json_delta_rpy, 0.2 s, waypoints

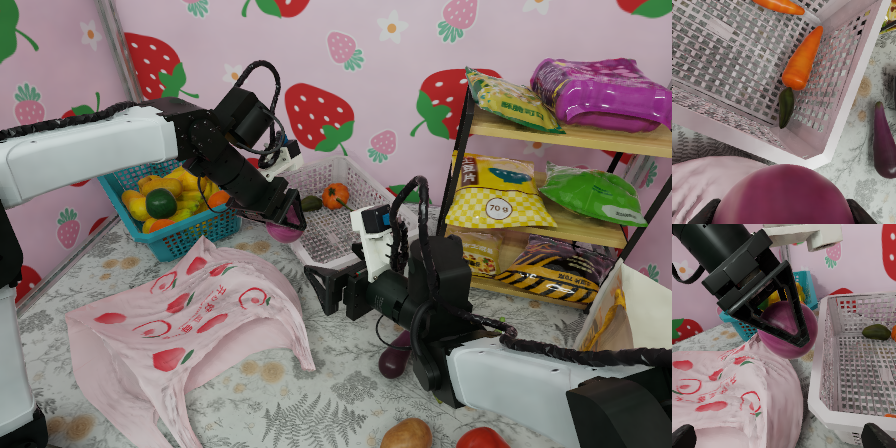R 312 -44 197, 55 82 -13, 81 -57 -17, 90. L 398 62 181, 30 -44 -85, -39 -87 31, 64. Camera -106 -143 615, 75 18 -63, 23 -97 0

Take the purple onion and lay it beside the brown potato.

{"right": {"position": {"x": 0.0, "y": 0.0, "z": 6.0}, "rotation": {"roll": 0.1, "pitch": -0.7, "yaw": -0.1}, "grip": 1.00}, "left": {"position": {"x": -24.3, "y": -28.2, "z": 22.0}, "rotation": {"roll": -13.3, "pitch": 0.3, "yaw": -1.9}, "grip": 0.57}}
